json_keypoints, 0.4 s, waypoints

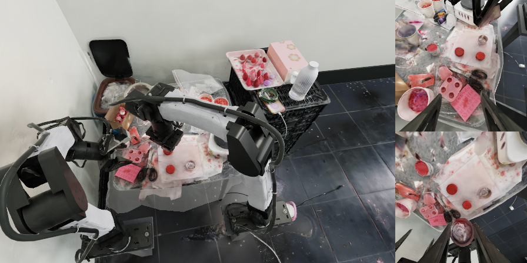R 248 44 136, 7 -1 -100, -63 -78 -4, 37. L 255 192 101, 17 -68 -71, -97 -25 1, 63. Camera -123 -2 775, 54 -8 -84, -15 -99 0
{"right": {"points": [239.1, 44.9, 255.8, 265.4, 65.6, 137.1, 229.8, 21.4, 135.1]}, "left": {"points": [234.4, 273.7, 186.2, 214.5, 181.3, 101.3, 294.8, 202.5, 100.1]}}

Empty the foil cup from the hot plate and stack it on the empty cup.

{"right": {"points": [158.1, -1.2, 231.0, 234.4, 20.7, 137.6, 229.5, -29.5, 135.4]}, "left": {"points": [290.2, 205.5, 180.0, 253.5, 120.5, 93.3, 335.6, 122.1, 96.0]}}
